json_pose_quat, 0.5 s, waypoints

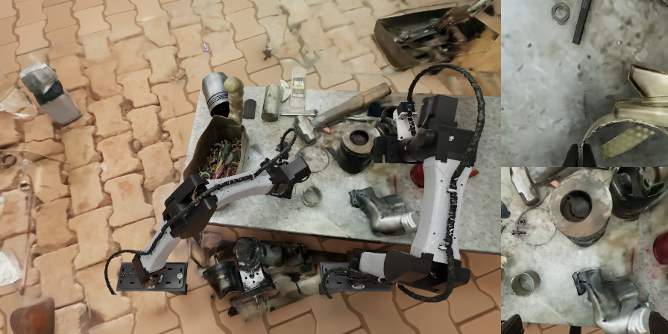R 274 -365 270, 44 -1 -90, -1 -100 1, 93. L 283 -81 10, 33 -7 -94, -23 -97 -1, 6. Camera -123 6 951, 46 0 -89, 0 -100 0
{"right": {"position": [0.274, -0.365, 0.270], "rotation": [0.005, 0.974, -0.006, 0.228], "gripper": 0.093}, "left": {"position": [0.283, -0.081, 0.010], "rotation": [0.018, 0.978, -0.116, 0.171], "gripper": 0.006}}

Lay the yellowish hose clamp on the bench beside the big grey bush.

{"left": {"position": [0.279, -0.081, -0.010], "rotation": [0.018, 0.980, -0.119, 0.159], "gripper": 0.000}}
